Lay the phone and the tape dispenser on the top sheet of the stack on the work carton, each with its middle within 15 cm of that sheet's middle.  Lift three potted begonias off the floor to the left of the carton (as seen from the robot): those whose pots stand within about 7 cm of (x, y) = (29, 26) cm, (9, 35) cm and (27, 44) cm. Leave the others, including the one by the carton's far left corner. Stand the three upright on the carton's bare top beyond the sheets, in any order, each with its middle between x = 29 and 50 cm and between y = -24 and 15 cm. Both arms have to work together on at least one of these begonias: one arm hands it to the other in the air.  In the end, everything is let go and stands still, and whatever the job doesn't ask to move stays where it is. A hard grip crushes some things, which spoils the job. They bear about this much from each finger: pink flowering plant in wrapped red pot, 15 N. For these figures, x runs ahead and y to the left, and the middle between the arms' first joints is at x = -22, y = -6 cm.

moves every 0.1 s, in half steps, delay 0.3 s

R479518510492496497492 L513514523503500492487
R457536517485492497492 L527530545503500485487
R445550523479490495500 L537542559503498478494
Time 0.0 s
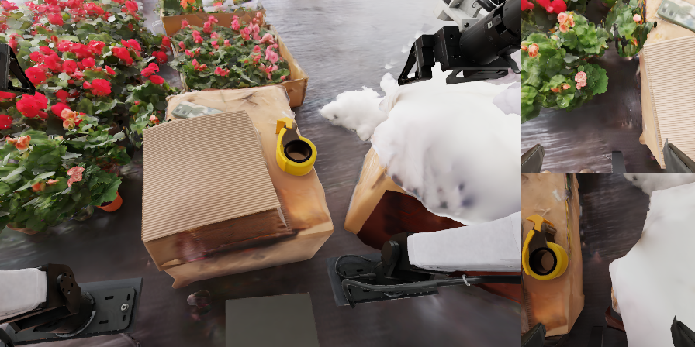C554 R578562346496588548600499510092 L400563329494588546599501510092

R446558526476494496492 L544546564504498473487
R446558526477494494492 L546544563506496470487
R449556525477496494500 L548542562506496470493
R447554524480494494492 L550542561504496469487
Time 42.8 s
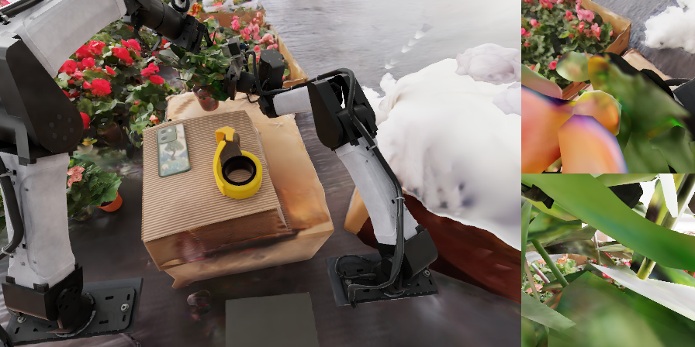C554 R464600404401491512512501599042 L465579406543565563582500443063

L500500500500500500519
L500500500500500500519
L498500499500500500512
hold
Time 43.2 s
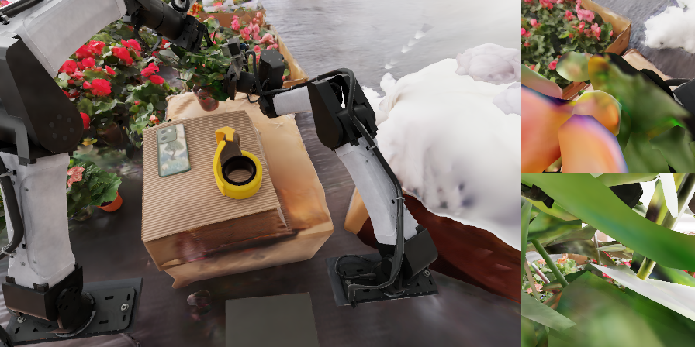C554 R464601404401491512512501599042 L465579406543565563582500443066

L485482480
L471462461
L463444451
R528498509502512501500 L455442442503498499500
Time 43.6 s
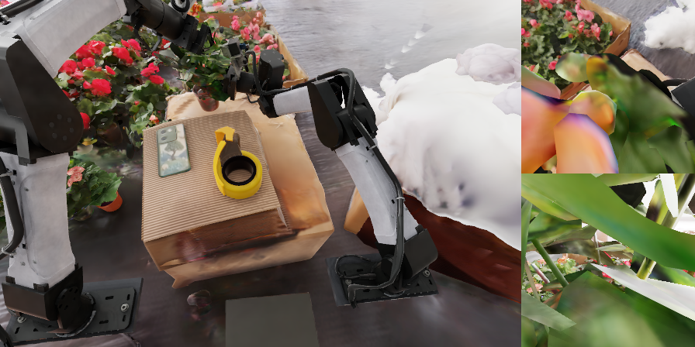C554 R464601404401492512512501599042 L465579405543565562582500443081

R555500518502524501500 L444456440502494501500
R563504521498528499500 L449478451499494502500
R581480534502536501500 L446508458498486503500
R593446542509542504500 L445536460498478503500
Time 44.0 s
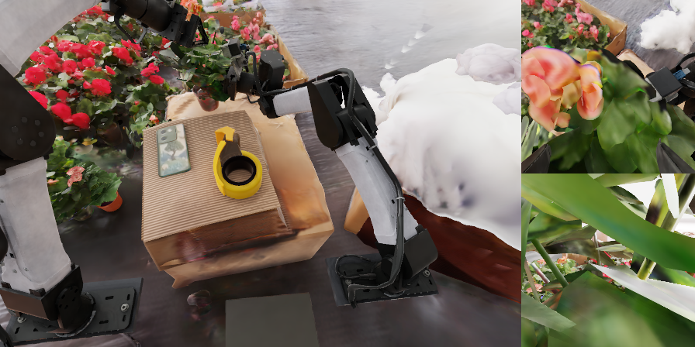C554 R464602403401491513513501599042 L462570396544564563583499444081

R583438538511540505500 L447544468498478503500
R582446536511540502500 L439550468496470502500
R580454533509538501500 L434554469498462503500
R581458531509538501500 L430562464496460502500
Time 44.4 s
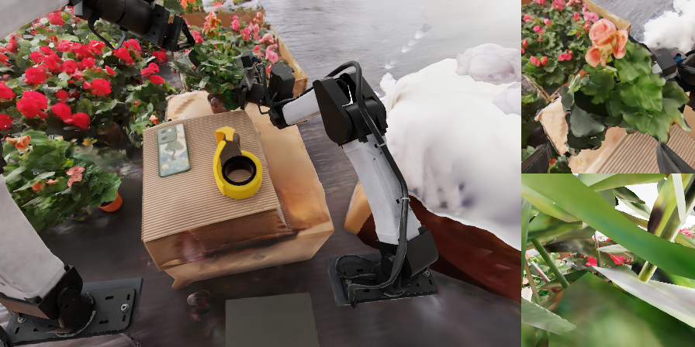C554 R475608406404494528528504596042 L456569388541563566585500447081

R585454531511538502500 L428564463496456502500
R590452532509540504500 L424568463496454502500
R588452531508540503500 L424568463496454502500
R588454531509540501500 L422568461496454502500
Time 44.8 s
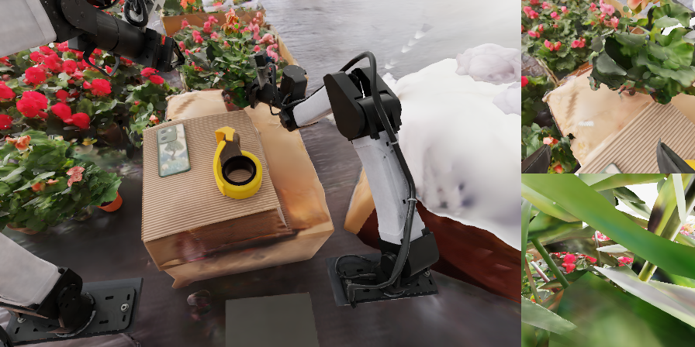C554 R485608411410495544543504590042 L449576381532562572591500459081

R589456529509540501500 L421568460496452502500
R588458527511538502500 L422568461496454502500
R573468521509532501500 L421568460496452502505
R558478515509524501500 L421568460496452502505
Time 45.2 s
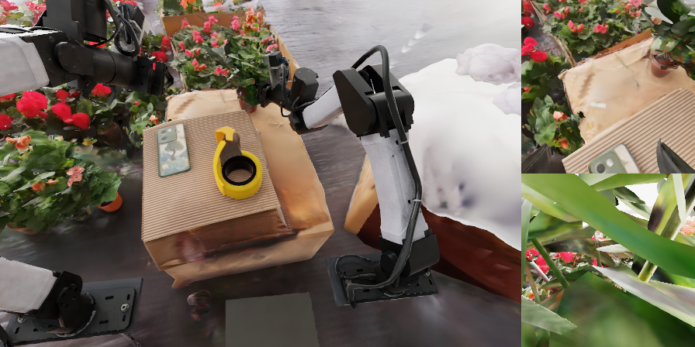C554 R496609415419495559559504581042 L441585373519561577597500475081

R544484510509520501500 L420566458496452502500
R533494505507514500500 L420566458498452503500
R528510502503510499500 L420566455498452503500
R523524501501508498500 L422566454498452503500
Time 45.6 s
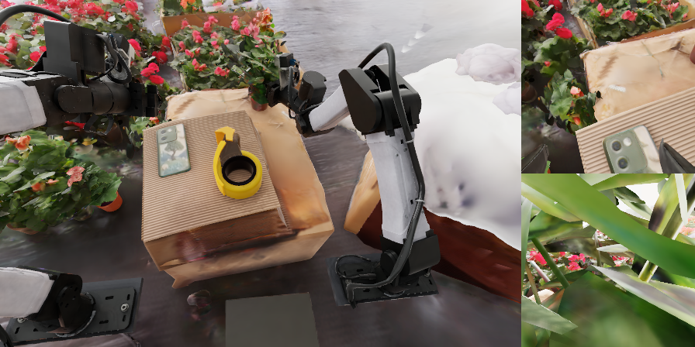C554 R504609419428493569569502572041 L433594366505561579600500494085

R522528500498506499500 L421566453498452503500
R520532499495506497500 L421564453498452503500
R520526499495506497500 L420564450498452503500
R520518499497506498500 L421564449499452502500
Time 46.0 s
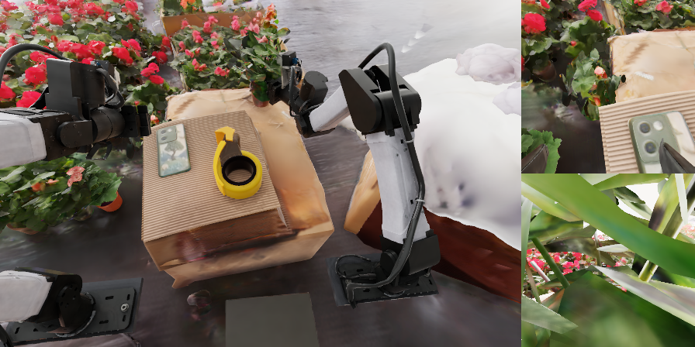C554 R506607419430489570571500571041 L424604358490560579599500513085

R520516499497506498500 L422564447501452503500
R520518499497506498500 L424564445498454503500
R517512500 L424564445498454503505
R512508501 L424564445498452503505
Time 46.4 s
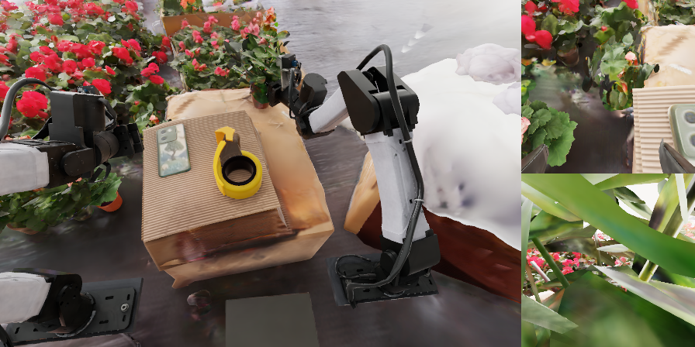C554 R506609419430490571571500570041 L416613351475560576595500531085

R509508501 L424570445497454505500
R509506501 L425580444494454505500
R506506502 L426582445492456504500
R503504499 L431576448492460504500
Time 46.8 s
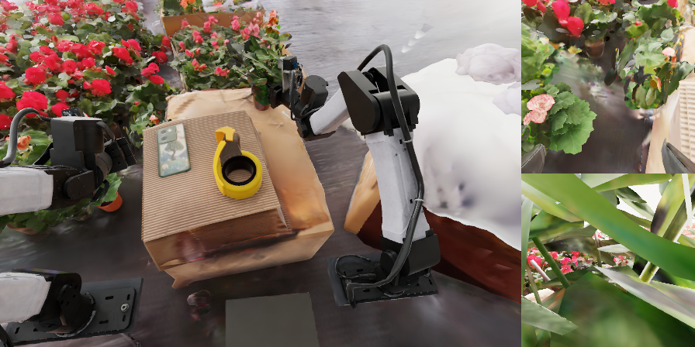C554 R507610419431491572572500570041 L407621344462557572588498548090

L448554459492470504500
L455550470491478503500
L459548479492482504500
L461554478489482505500
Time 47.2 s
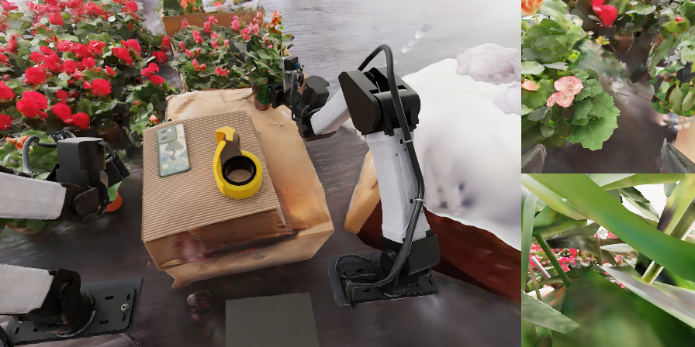C554 R508610419432491572573500569041 L399631339450557565578497562090

L469550474488486504500
L473542479489488505500
L472536484491490503500
L476538486488490504500
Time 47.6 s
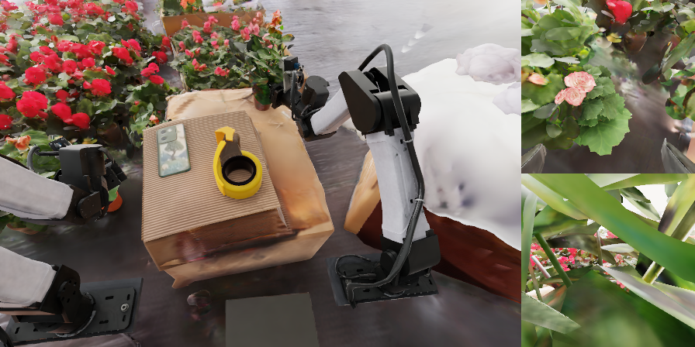C554 R508610419432491573573500568041 L395636338446557563575497567090

L477536487489492505500
L481532492491494503500
L478532493491494503500
L482528495492496504500
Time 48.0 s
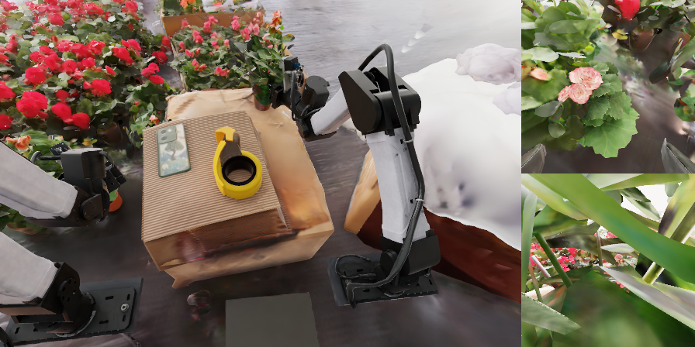C554 R508610419432491573573500568041 L393639338445557561573497568090

L485524494492496504500
L487520494491496503500
L487516494491496503500
L487514494492496504500
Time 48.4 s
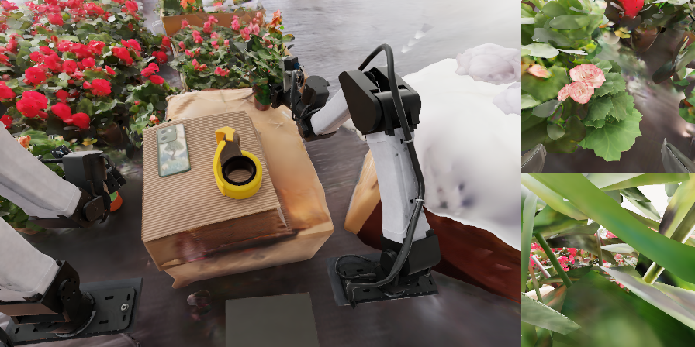C554 R508610419432491573573500568041 L392642338444557561572497569090

L487514494492496504500
L487514494492496504500
L488510497493496503500
L491502499
L493500500
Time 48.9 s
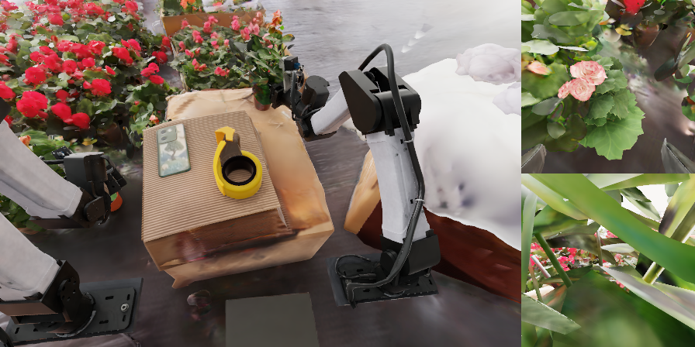C554 R508610419432491573573500568041 L391643337444558559572498569090

L496500499
hold
hold
hold
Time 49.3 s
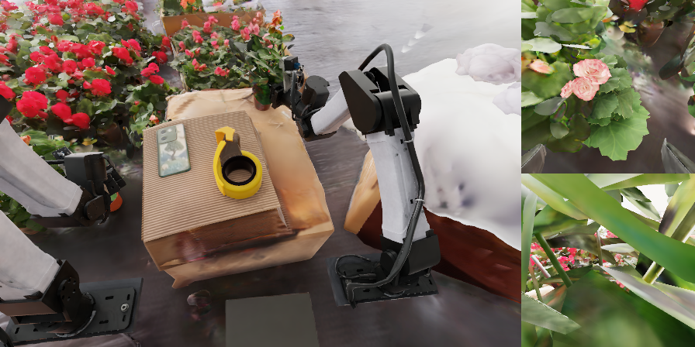C554 R508610419432491573573500568041 L391644337443559558571500570090

hold
hold
R498502499500498500540 L483516515
R500502500500498500540 L465530530
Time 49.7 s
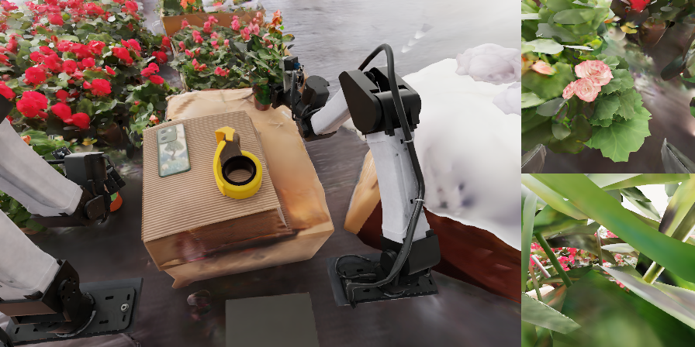C554 R508610419432491573573500568041 L390644337443558557571500570090

R499490502504500501531 L456544543
R501486503506500502512 L460550548498506499500
R499486502506500502506 L477536537499508497500
R519484479 L478536539499510497500
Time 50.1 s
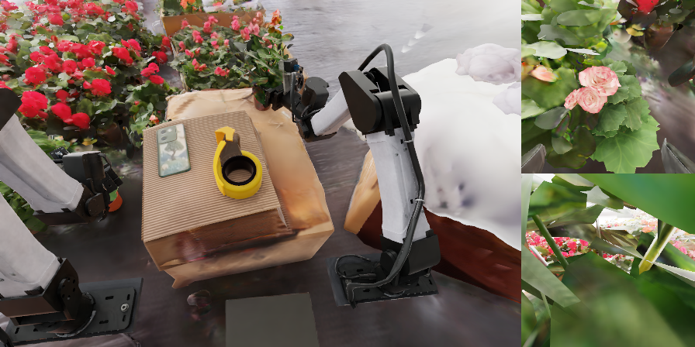C554 R509612419432494573573501568082 L385647340440558556569501573090

R540486459 L471538546501510498500
R543488454 L472538544501508498500
R546456454501500498500 L477538540499508497500
R543432447501498496500 L478534543502508497500
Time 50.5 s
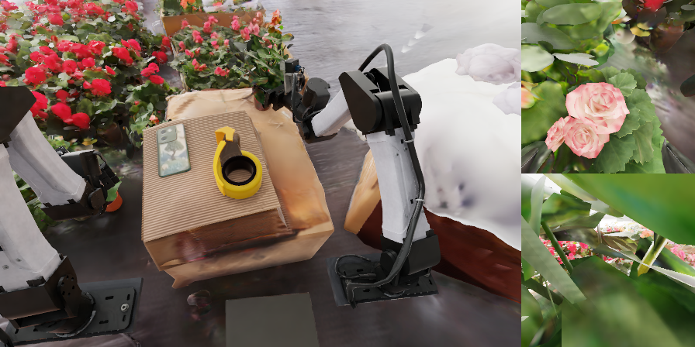C554 R510613417432493573573500568091 L378653346440558555568501573090

R530432460 L485522533502508497500
R523432470498496492500 L498512518502508497500
R518444471491496484500 L508504510502508497500
R519430469489498480500 L507504507501506498500
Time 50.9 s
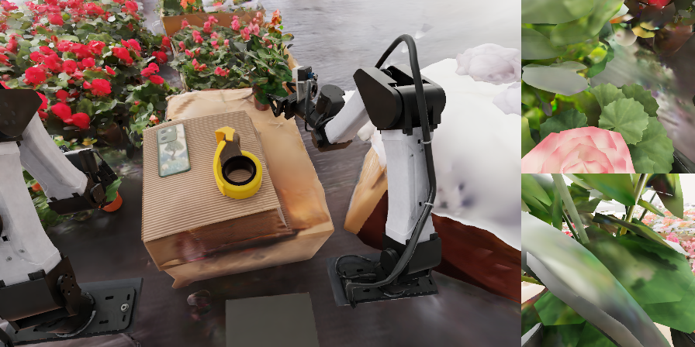C554 R519611409433497574574503567091 L372660352440558555569502573090

R519406472495498479500 L507502507501506498500
R519400472496496478500 L508500506502506497495
R518408474497496476500 L507500505502504497495
R514416483502496479500 L503500502501502498495
